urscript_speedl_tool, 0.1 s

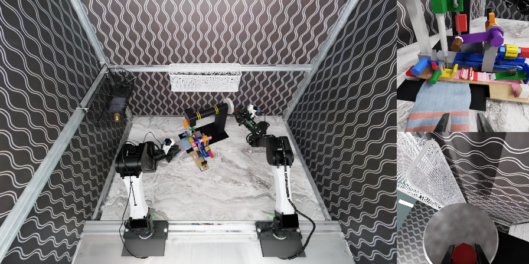R 224 698 731, -70 -36 62, -16 92 35, 19. L -128 847 553, 81 22 54, 55 1 -83, 28. Camera 900, 0 78 63, 100 0 0

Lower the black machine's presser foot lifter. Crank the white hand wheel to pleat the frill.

speedl(in_tool([0.000, 0.004, -0.002, 0.00, 0.00, 0.00]), a=5) # right
rq_move(239) # right
speedl(in_tool([0.000, 0.000, 0.000, 0.00, 0.00, 0.00]), a=5) # left
rq_move(180) # left
